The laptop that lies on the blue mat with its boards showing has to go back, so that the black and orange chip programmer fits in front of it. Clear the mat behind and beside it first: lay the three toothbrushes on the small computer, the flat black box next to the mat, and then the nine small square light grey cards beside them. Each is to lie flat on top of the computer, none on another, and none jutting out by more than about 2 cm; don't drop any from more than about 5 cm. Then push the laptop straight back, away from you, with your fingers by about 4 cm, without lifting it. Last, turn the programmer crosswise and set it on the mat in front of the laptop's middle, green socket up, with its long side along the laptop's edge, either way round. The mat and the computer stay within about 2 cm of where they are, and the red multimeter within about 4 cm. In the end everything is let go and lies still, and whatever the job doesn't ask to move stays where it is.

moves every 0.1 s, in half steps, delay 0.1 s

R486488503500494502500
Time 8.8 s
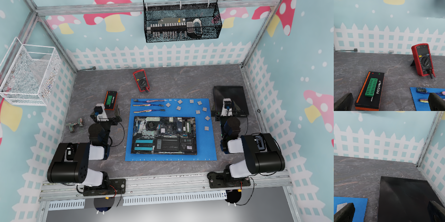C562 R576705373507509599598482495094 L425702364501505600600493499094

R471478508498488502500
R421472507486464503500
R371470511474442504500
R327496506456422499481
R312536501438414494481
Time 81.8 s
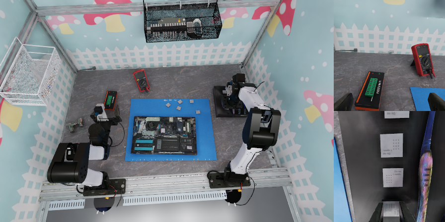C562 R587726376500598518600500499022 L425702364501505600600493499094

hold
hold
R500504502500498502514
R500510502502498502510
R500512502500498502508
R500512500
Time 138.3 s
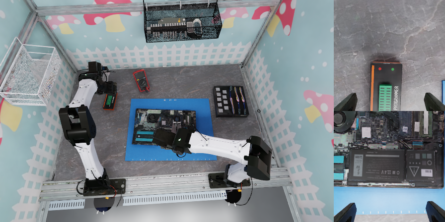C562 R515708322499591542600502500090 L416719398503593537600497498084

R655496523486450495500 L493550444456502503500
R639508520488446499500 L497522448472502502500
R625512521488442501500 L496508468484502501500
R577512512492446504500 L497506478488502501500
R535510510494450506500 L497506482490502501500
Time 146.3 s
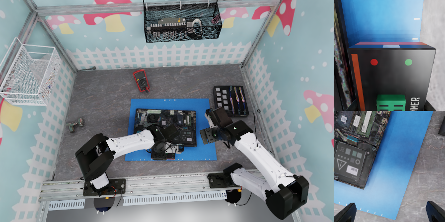C562 R555709329490594532595499532090 L495732310510599497498498400060

L510486503
L508488502
L504492500
hold
hold
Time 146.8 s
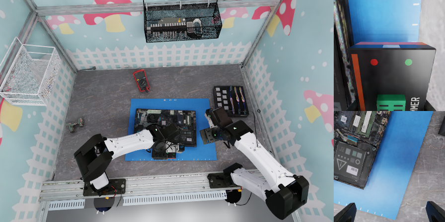C562 R555709329490594532595499532090 L497730311513599498497499400060

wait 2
L498506498
L496512498
L496516496
L494522496
L492528494
L490530493
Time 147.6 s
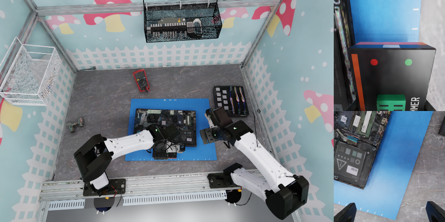C562 R555709329490594532595499532090 L498731311514599499497500400060

L488532493496498506490
L488536493496498506490
L486538491496498508490
L482544491495498510490
L481546489493498510490
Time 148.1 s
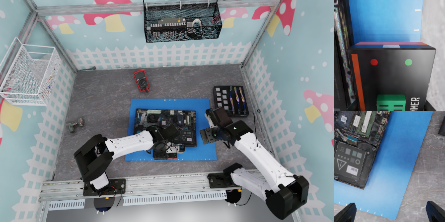C562 R555709329490594532595499532090 L498732311515599500497501400060

L479546489493498512490
L479546489493498512490
L479546489493498512490
L479546489493498512490
L477548489493498512490
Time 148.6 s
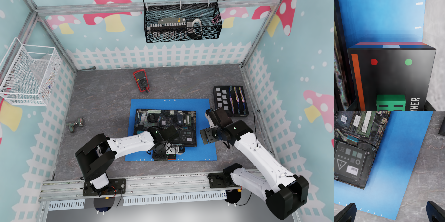C562 R555709329490594532595499532090 L497735310514599499497500400060

L477548489493498512490
L500500500500500500490
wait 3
L500504500500500500514
L500504500500500500510
L500506500500500500509
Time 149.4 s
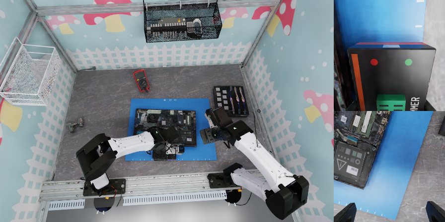C562 R555709329490594532595499532090 L497735310514599499496499400065

L498506500
L498488500
L500468502502500498500
L498440500
L492422498
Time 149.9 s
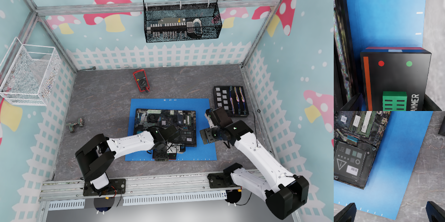C562 R555709329490594532595499532090 L499732311517598501496501400070

L474408497498492504500
L456406493494484508500
L410422493489456509500
L372442497485430509500
L351472507488408503500
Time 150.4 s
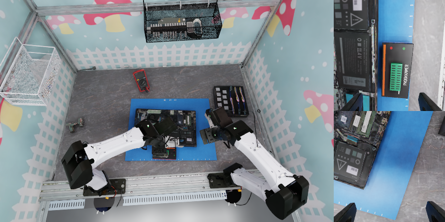C562 R555709329490594532595499532090 L497710313524597506505505400070

L351498511488400499500
L355520514490396499500
L361526520492394500500
L362528524496392500500
L362528524498392500500
